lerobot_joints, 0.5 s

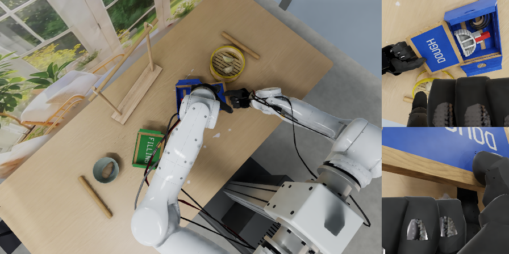R joints -109 -60 84 -102 78 29 -38, 416 -262 51, 96 26 5, -4 -2 100, 5, tips 4 -142 172, 6 -169 176, 3 -140 115, 13 -136 104, 23 -130 90. L joints 18 -76 -15 -91 20 11 -62, 383 -120 274, -58 -7 -81, 76 -41 -51, 88, tips -67 99 180, -67 214 181, -9 137 114, 2 136 103, 13 133 91. Camera 287 129 1130, 12 -16 -98, -75 -66 1
{"right_j1.pos": -108.7, "right_j2.pos": -60.2, "right_j3.pos": 84.2, "right_j4.pos": -101.5, "right_j5.pos": 78.1, "right_j6.pos": 29.0, "right_j7.pos": -38.1, "right_grip.pos": 6, "right_thumb_x.pos": 3.8, "right_thumb_y.pos": -142.0, "right_thumb_z.pos": 172.3, "right_index_x.pos": 5.9, "right_index_y.pos": -168.6, "right_index_z.pos": 176.4, "right_middle_x.pos": 3.4, "right_middle_y.pos": -139.5, "right_middle_z.pos": 114.5, "right_ring_x.pos": 12.7, "right_ring_y.pos": -136.3, "right_ring_z.pos": 103.7, "right_little_x.pos": 22.7, "right_little_y.pos": -130.2, "right_little_z.pos": 90.5, "left_j1.pos": 17.6, "left_j2.pos": -76.3, "left_j3.pos": -15.2, "left_j4.pos": -90.5, "left_j5.pos": 20.3, "left_j6.pos": 11.2, "left_j7.pos": -61.8, "left_grip.pos": 95, "left_thumb_x.pos": -67.5, "left_thumb_y.pos": 99.5, "left_thumb_z.pos": 180.1, "left_index_x.pos": -66.6, "left_index_y.pos": 213.9, "left_index_z.pos": 180.6, "left_middle_x.pos": -8.7, "left_middle_y.pos": 136.8, "left_middle_z.pos": 113.7, "left_ring_x.pos": 2.0, "left_ring_y.pos": 135.7, "left_ring_z.pos": 103.1, "left_little_x.pos": 12.9, "left_little_y.pos": 132.6, "left_little_z.pos": 90.6}

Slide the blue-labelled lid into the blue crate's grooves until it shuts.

{"right_j1.pos": -108.9, "right_j2.pos": -64.1, "right_j3.pos": 83.2, "right_j4.pos": -103.0, "right_j5.pos": 76.9, "right_j6.pos": 25.4, "right_j7.pos": -42.8, "right_grip.pos": 0, "right_thumb_x.pos": 3.6, "right_thumb_y.pos": -142.3, "right_thumb_z.pos": 172.2, "right_index_x.pos": 5.9, "right_index_y.pos": -168.7, "right_index_z.pos": 176.4, "right_middle_x.pos": 3.4, "right_middle_y.pos": -139.5, "right_middle_z.pos": 114.5, "right_ring_x.pos": 12.8, "right_ring_y.pos": -136.3, "right_ring_z.pos": 103.7, "right_little_x.pos": 22.6, "right_little_y.pos": -130.2, "right_little_z.pos": 90.4, "left_j1.pos": 17.6, "left_j2.pos": -76.3, "left_j3.pos": -15.2, "left_j4.pos": -90.5, "left_j5.pos": 20.3, "left_j6.pos": 11.2, "left_j7.pos": -61.8, "left_grip.pos": 96, "left_thumb_x.pos": -67.2, "left_thumb_y.pos": 99.7, "left_thumb_z.pos": 180.2, "left_index_x.pos": -66.3, "left_index_y.pos": 213.7, "left_index_z.pos": 180.7, "left_middle_x.pos": -8.7, "left_middle_y.pos": 136.8, "left_middle_z.pos": 113.8, "left_ring_x.pos": 2.0, "left_ring_y.pos": 135.7, "left_ring_z.pos": 103.1, "left_little_x.pos": 12.9, "left_little_y.pos": 132.6, "left_little_z.pos": 90.6}
